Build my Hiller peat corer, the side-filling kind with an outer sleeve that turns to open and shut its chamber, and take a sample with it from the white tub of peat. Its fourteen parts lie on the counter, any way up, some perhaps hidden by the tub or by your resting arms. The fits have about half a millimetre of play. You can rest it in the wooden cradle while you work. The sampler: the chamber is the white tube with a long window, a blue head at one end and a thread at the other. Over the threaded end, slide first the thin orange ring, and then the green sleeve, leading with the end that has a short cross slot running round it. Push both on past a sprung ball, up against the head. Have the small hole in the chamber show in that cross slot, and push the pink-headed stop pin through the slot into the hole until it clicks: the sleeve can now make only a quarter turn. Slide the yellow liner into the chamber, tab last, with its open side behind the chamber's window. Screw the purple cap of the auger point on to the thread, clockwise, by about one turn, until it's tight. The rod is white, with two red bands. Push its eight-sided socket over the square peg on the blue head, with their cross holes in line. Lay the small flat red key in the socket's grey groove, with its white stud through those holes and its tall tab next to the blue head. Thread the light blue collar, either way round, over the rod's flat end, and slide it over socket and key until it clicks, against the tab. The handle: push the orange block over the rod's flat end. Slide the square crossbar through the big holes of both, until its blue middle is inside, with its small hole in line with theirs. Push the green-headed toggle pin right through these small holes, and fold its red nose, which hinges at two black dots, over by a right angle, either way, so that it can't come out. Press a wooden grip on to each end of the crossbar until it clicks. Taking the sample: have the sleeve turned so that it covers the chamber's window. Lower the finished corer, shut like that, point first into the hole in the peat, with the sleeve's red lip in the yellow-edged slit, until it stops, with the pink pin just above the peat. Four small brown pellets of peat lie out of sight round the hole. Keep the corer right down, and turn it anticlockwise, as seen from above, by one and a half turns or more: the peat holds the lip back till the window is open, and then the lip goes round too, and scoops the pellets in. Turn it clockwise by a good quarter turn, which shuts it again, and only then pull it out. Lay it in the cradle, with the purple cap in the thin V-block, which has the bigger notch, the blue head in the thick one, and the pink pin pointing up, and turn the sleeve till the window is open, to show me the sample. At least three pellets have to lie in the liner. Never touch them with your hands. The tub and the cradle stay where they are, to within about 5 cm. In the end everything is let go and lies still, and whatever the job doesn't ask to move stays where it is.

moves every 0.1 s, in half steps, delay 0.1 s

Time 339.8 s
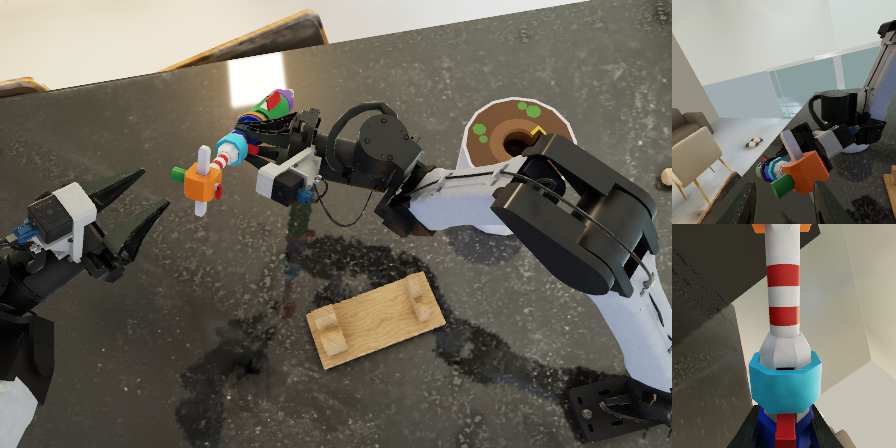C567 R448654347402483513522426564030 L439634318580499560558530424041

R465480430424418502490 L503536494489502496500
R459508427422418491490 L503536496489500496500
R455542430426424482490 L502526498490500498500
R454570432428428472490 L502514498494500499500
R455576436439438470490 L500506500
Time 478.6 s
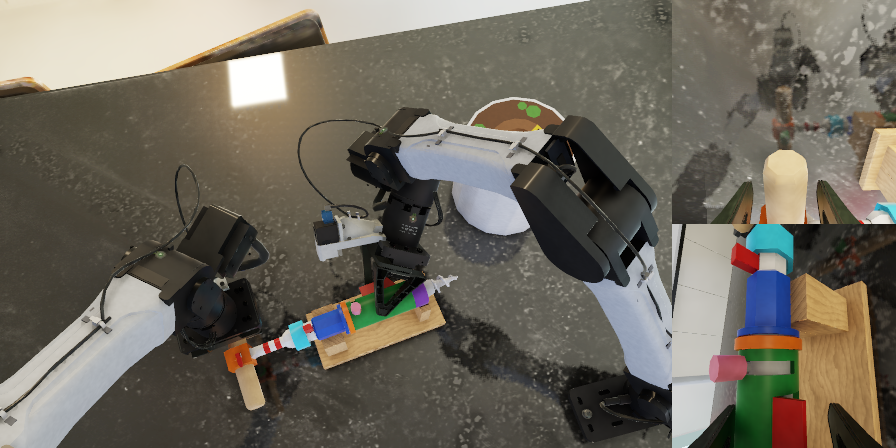C567 R497695297470555422479576561061 L448693291502600502595497530045

R494488487 L500506498
R496486489 L502504498
R496486489 L502504498
R496486489 L502504498
R496486489
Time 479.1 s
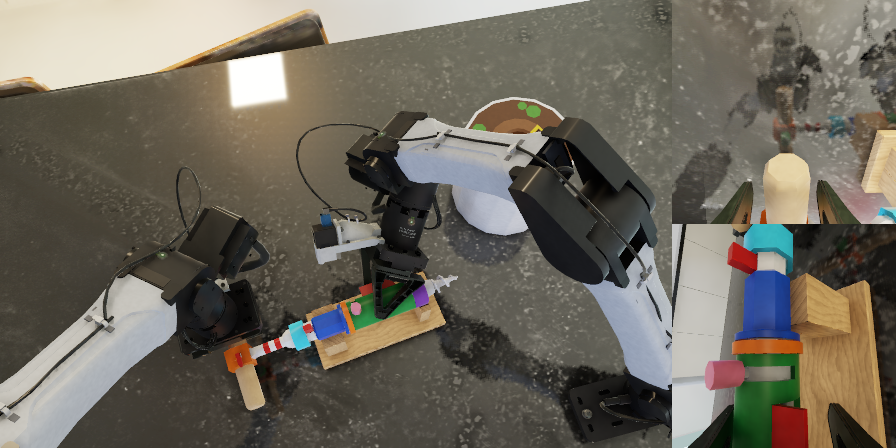C567 R496696296470555422480577561061 L448694291502600501595498530045

R497488493
R498486498
R498488502
R498492502
hold
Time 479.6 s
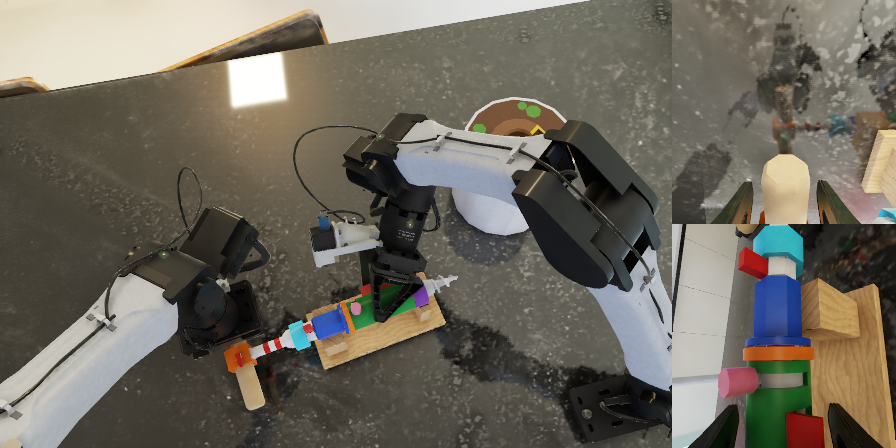C567 R496694295470555422480577561061 L449694291502600500595498530045

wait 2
R500500500
R500502498 L498500500
R500502498500500500460 L498500500500500500460
R500500498500500500460 L498500500500500500460
R500500498500500500460 L500500500500502500478
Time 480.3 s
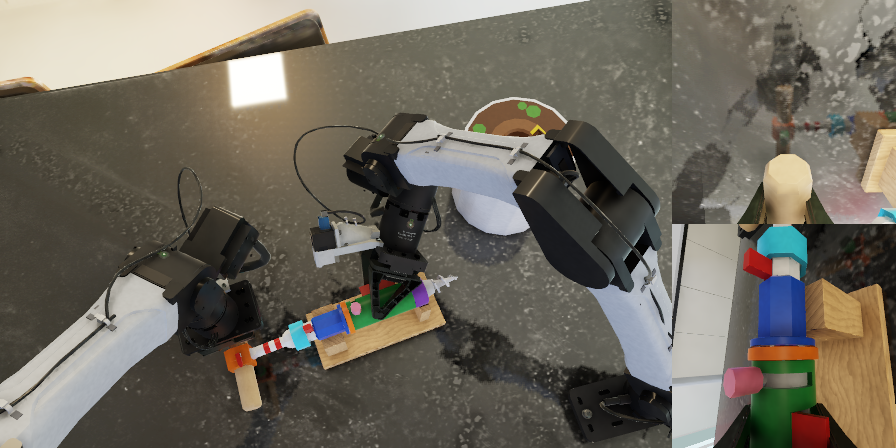C567 R496694295470554421481577561039 L449694291503600500595497530023

R500502502502500500462 L500500500500502500478
R502502502502500500462 L500500500500502500478
R502502500502500500462
hold
hold
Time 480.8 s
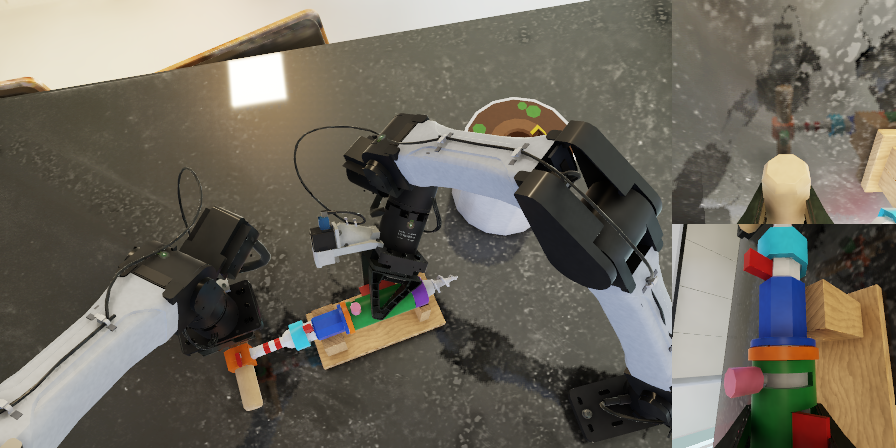C567 R496694295470555422481577561039 L449694291503600500595497530023

hold
hold
R502502500506498501490
R500502502512500502490
R502502502519500506490
R502504502525500507490
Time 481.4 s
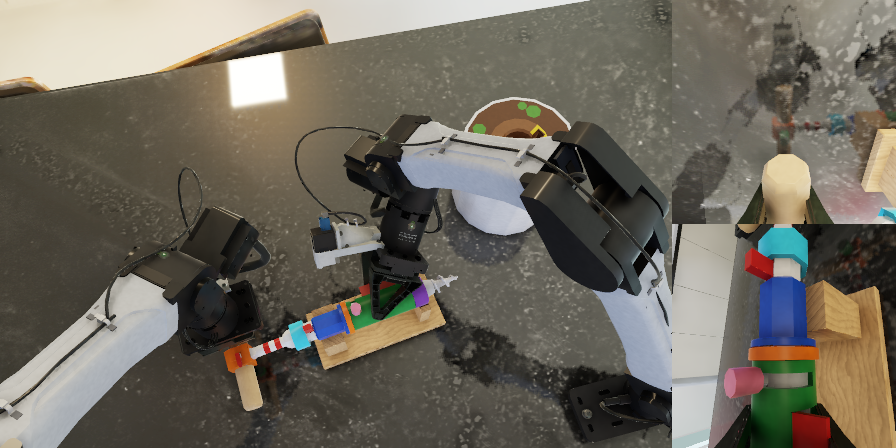C567 R496694295469558425479573565039 L449694291503600500595497530023

R502504502529500508490
R502504502531500508490
R502504502533500508490
R502504502533502508490
R502504502533502508490
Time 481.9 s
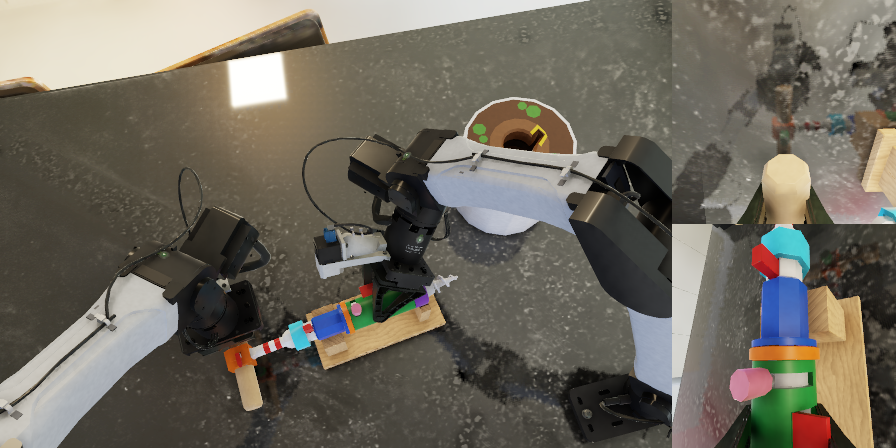C567 R496695295464570439474555579039 L449694291503600500595497530023

R502504502533502508490
R502504502533502508490
R502504502533502508490
R501504504533502508490
R501504504531502508490
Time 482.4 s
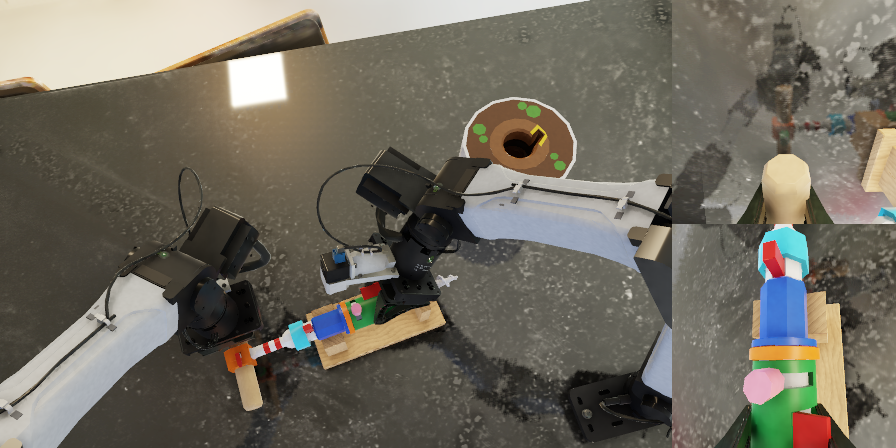C567 R495696297457580459470531590039 L449694291503600500595497530023

R501504504533502508490
R501504504533502508490
R501504504533502508490
R501504504533502508490
R501504504535502509490
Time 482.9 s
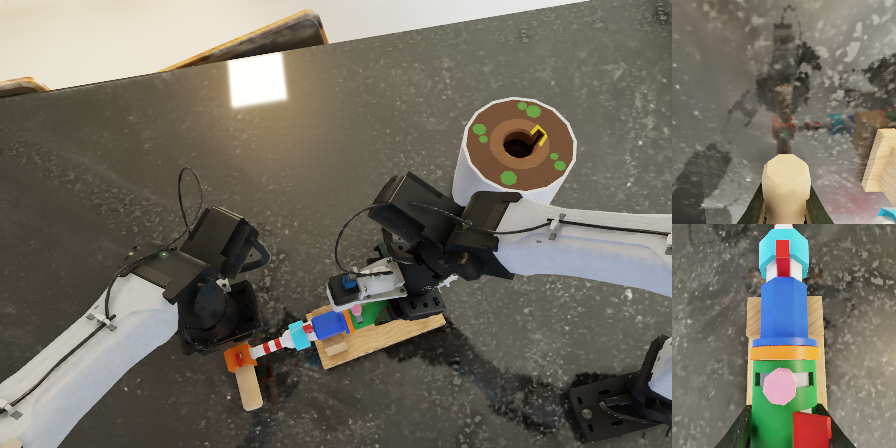C567 R495697298449584479469505595039 L449694291503600500595497530023

R501504504535502509490
R501504504535502509490
R503504505535502507490
R503504505535502507490
R501504506535502507490
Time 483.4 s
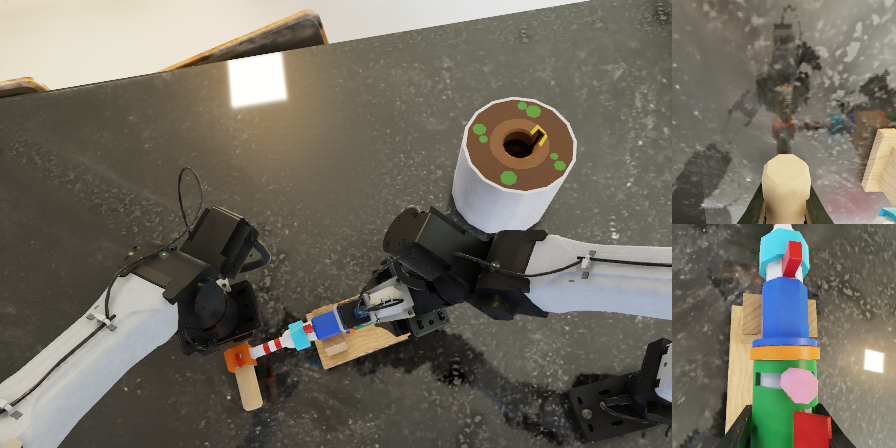C567 R494697299442581500470478593039 L449694291503600500595497530023

R503504507535502509490
R503504507537502509490
R503504507537504507490
R503504507535504507490
R503504507535504507490
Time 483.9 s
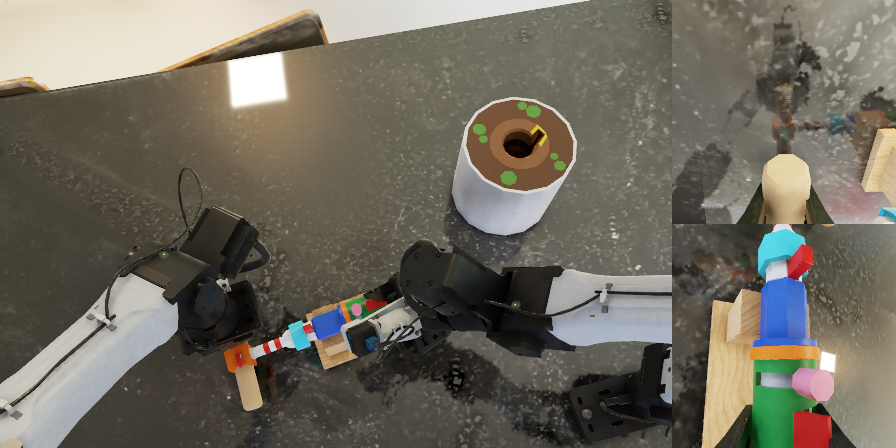C567 R494697300435573520473453584039 L449694291503600500595497530024

R503504507533504507490
R503504507529504506490
R503504507528504503490
R501504506522504502490
R499504506520504502490
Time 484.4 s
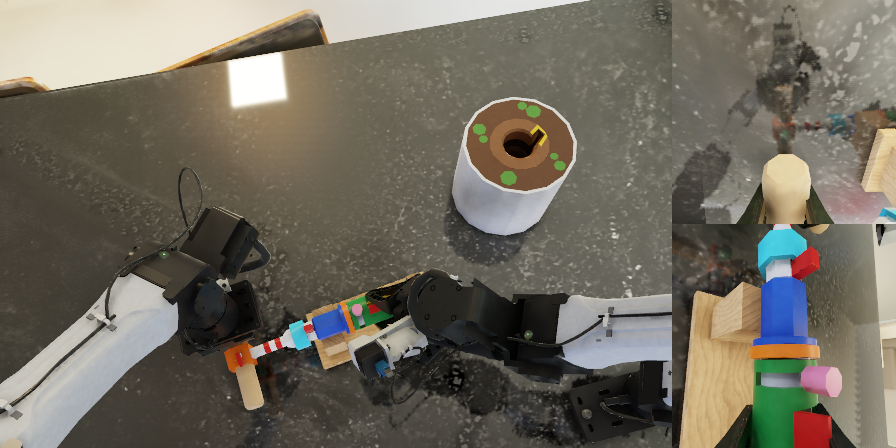C567 R494697302430562535478435573039 L449694291503600500595497530024

R497506506512502500490
R497506506509502498490
R497506504
R497506504
R497506504
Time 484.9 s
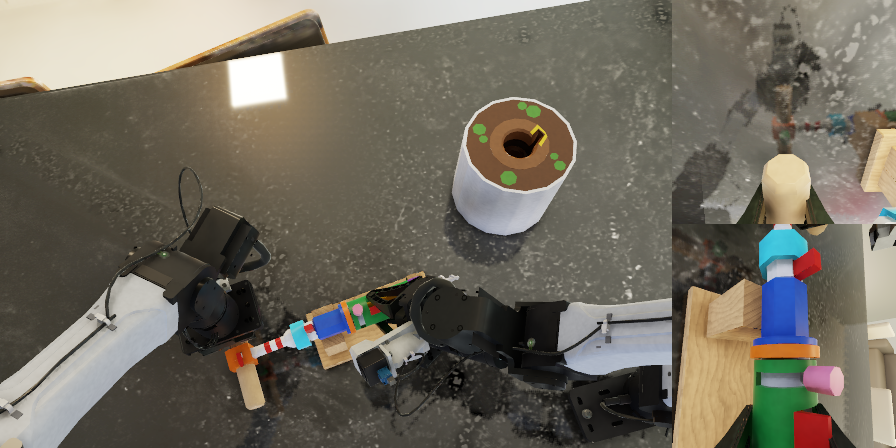C567 R494697302429559538479431569039 L449694291503600500595497530024

R497506504
R497506504
R497504504
R500504502
R500504502
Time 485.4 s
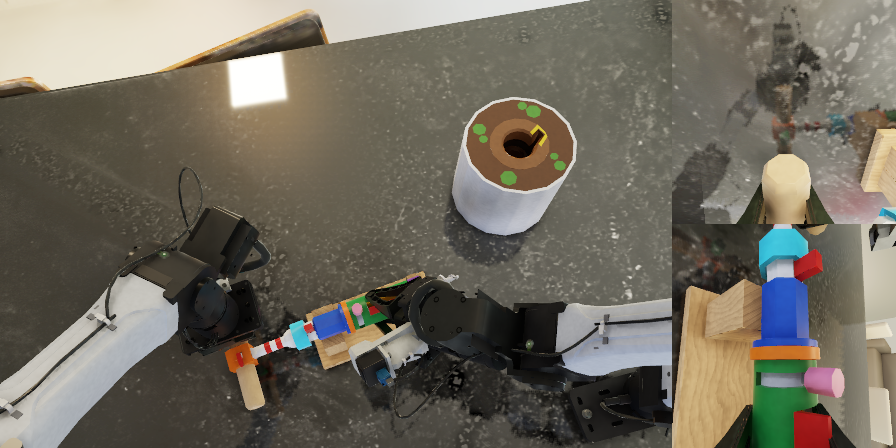C567 R494697302429559539479430568039 L449694291503600500595497530024

R500504502
R500504502
R498502502500500500523
R498500502500500500523
R500500502500500500520 L498498500500500500523
R498494502 L498498500500500500523
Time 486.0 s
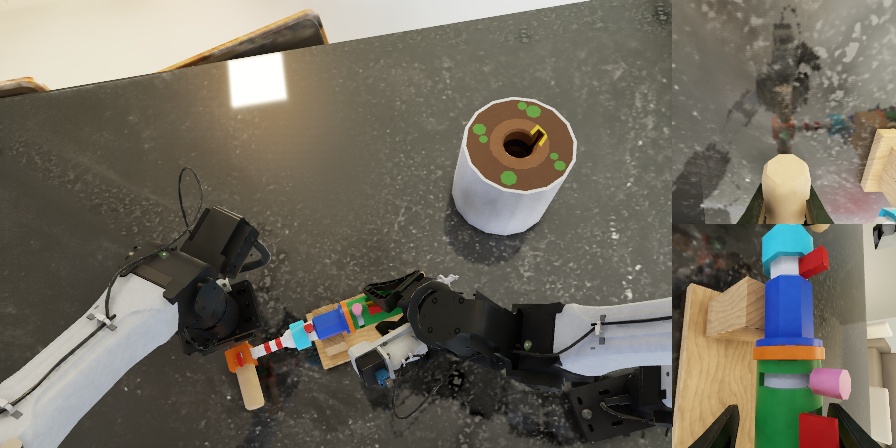C567 R494698302430559539478430568061 L449694291503600500595497530025

R498494502 L500498500502500500519
R498494502
R498494502
R498494502
R518480491 L498486500
R537464479 L498474500
R550450473494500499500 L499456504
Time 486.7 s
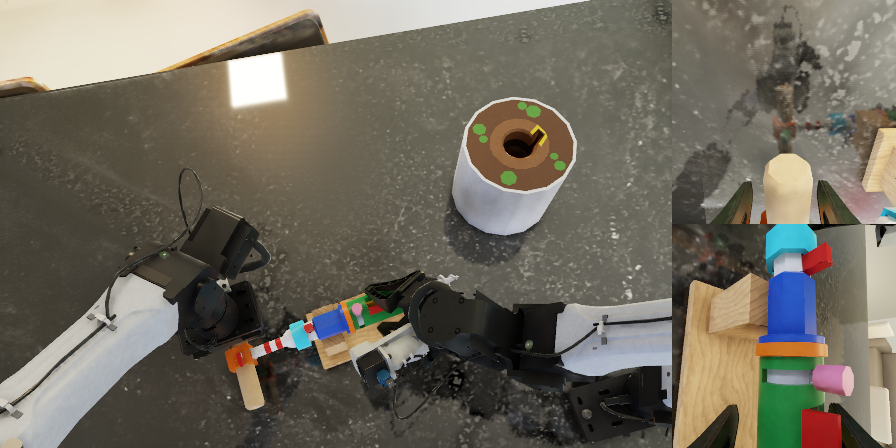C567 R495697302430560539477430567061 L448694290502600499595498530046

R558452473489498494500 L506440513507500497500
R538472495468498477500 L511422525513500494500
R508476512449496470500 L511414527516500493500
R487460526428498474500 L502418523516500493500
R488456522414500479500 L492422519513500494500
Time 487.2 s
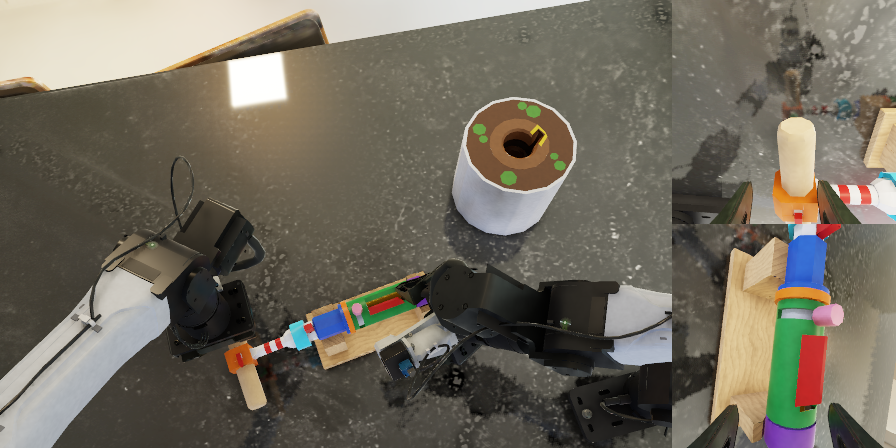C567 R507692301446580528464448578061 L447686288500600495595501530046

R493448513408502490500 L487430516513500494500
R493440507409504498500 L484436517513500494500
R489436502419506509500 L488442518513500494500
R485436501432506513500 L491448517513500494500
R485452493456502516500 L497458518513500494500
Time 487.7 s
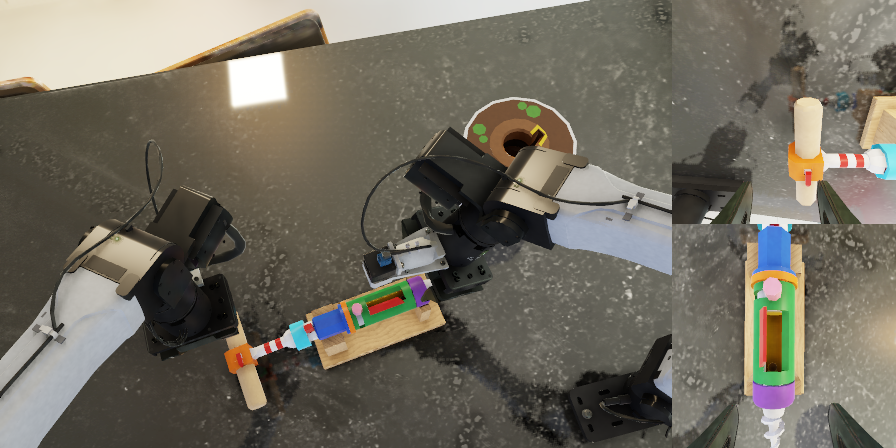C567 R510683305461591484469503595061 L444677287501600495595501530046

R485468491475498515500 L499466518513500494500
R491482486486496509500 L500470518511500494500
R496490491489498506500 L500472518511500496500
R497492495491500504500 L502472519511500496500
R499492496493500505500 L502472519511500496500
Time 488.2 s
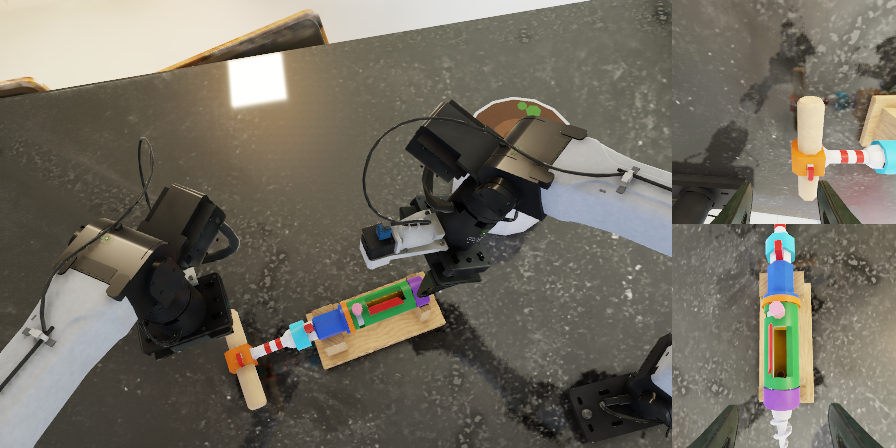C567 R508679304456586474470514594061 L444676287501600496595500530046

R498494498495500503500 L501478515509500496500
R498496498 L500486508507500497500
L502494502
hold
hold
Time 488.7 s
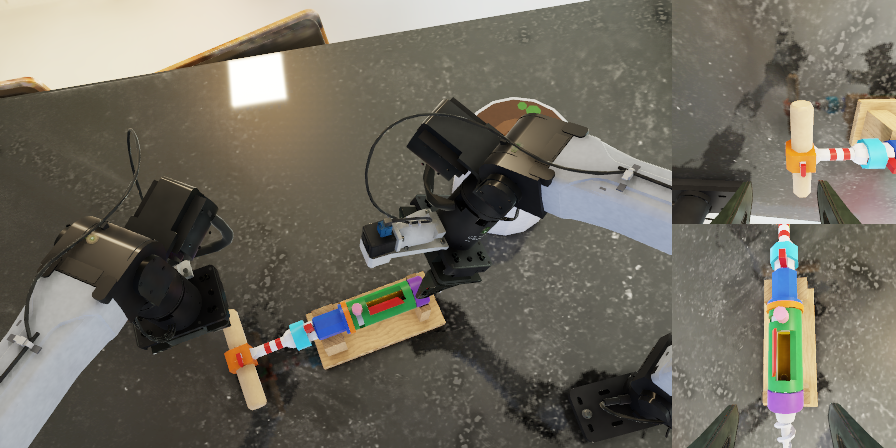C567 R508678303455584471469516594061 L444673289503600501595497530046

hold
R496500499503500494500
R493502497506500491500
R481504492512498480500
R474508485518498471500
R467510483523500464500
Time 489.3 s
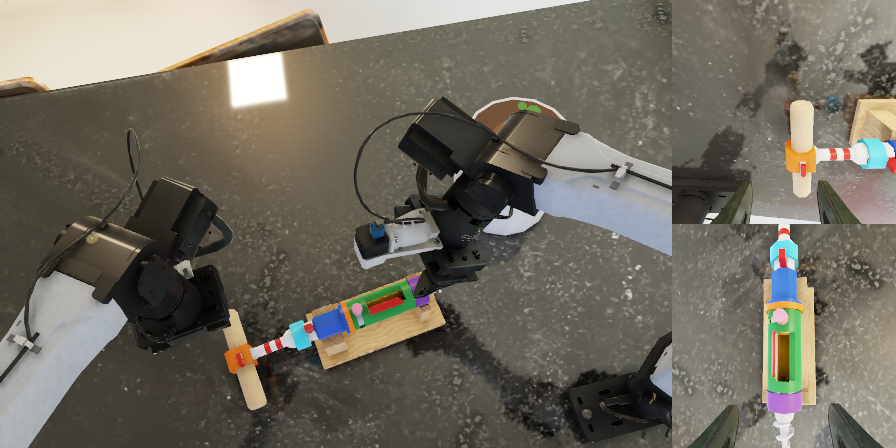C567 R506677303459587472468515594061 L444673289503600501595497530046

R471510490525502464500
R478510498525506468500
R483510503522506472500
R487510502521506476500
R485508501518506479500
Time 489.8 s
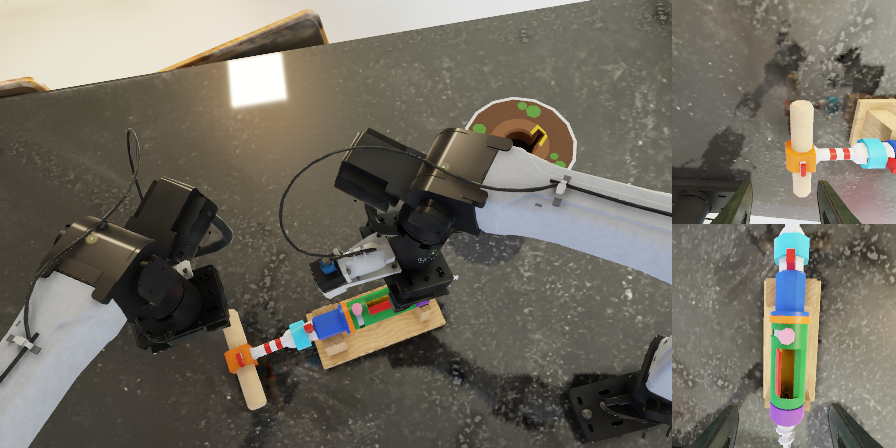C567 R501678300478596481467511594061 L444673289503600501595497530046

R488508498518504479500
R492506500515504485500
R490506498515504487500
R492504498513504484500
R492504498512504488500
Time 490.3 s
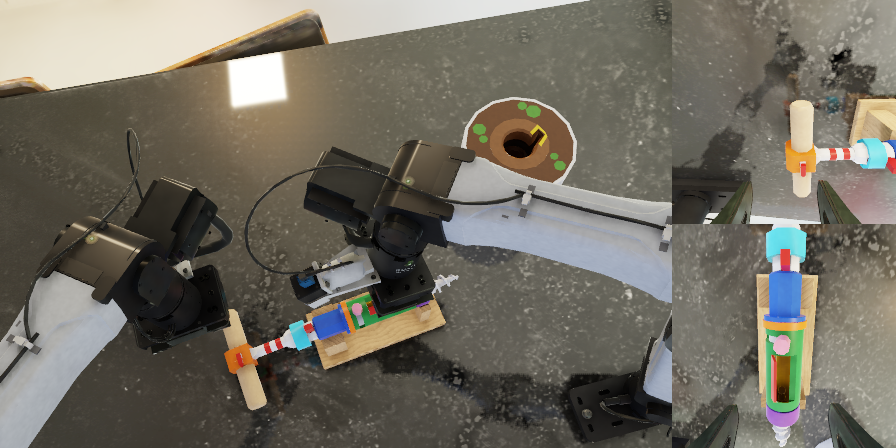C567 R499678300489599488468508594061 L444673289503600501595497530046

R494506501509504494500
R500504502507504495500
R500504500507502495500
R500504500507502497500
R500504498505502497500
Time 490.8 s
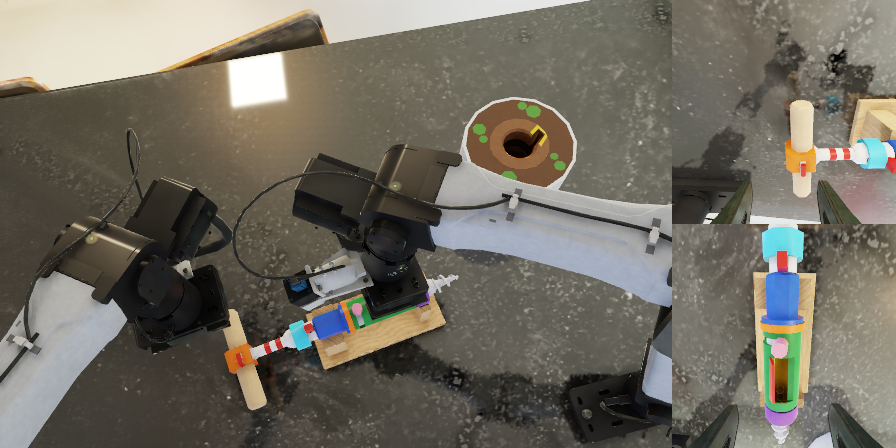C567 R498678300490599491469506595061 L444673289503600501595497530046

R503504496
R503504496
R500504498
R502504498
R502504498
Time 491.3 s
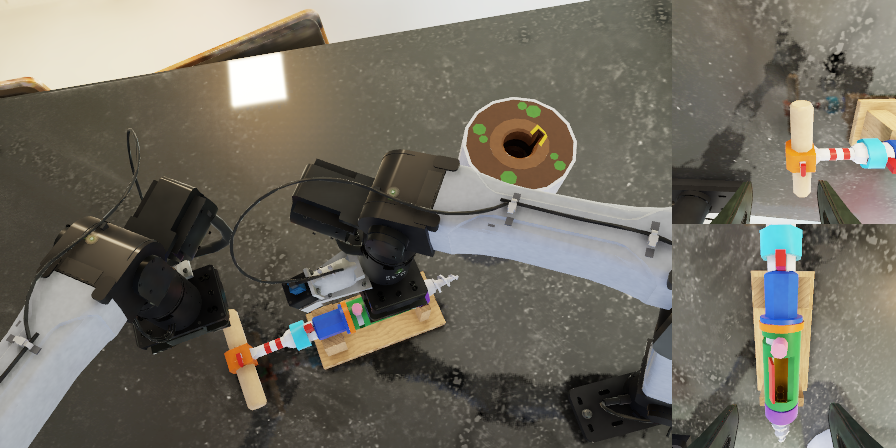C567 R498679300491599493470504595061 L444673289503600501595497530046

R502504498
R502504498
R502504498
hold
R502502498
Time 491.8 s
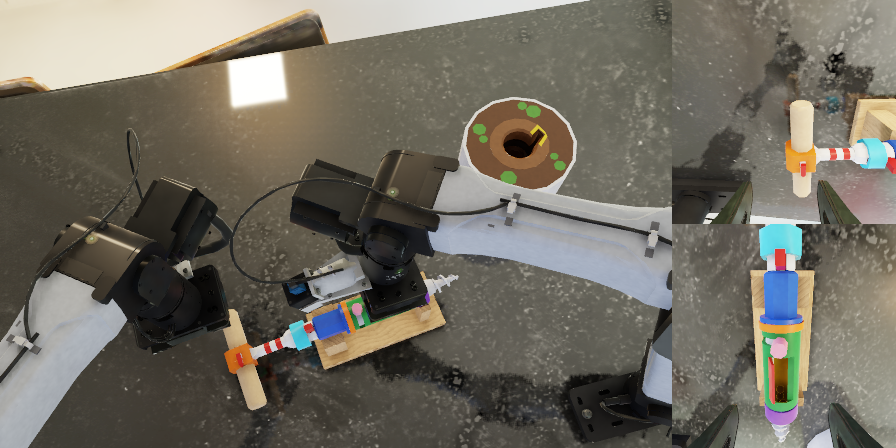C567 R498679300492599493470504595061 L444673289503600501595497530046

hold
hold
hold
hold
hold
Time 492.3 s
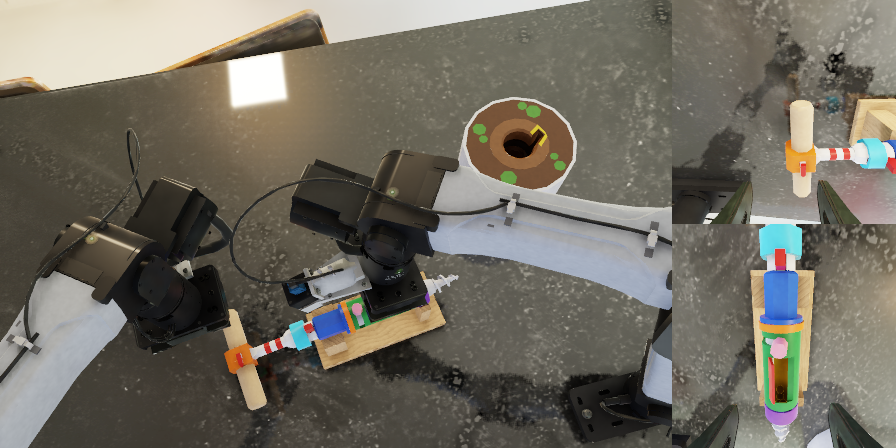C567 R498679300492599493470504595061 L444673289503600501595497530046

hold
hold
hold
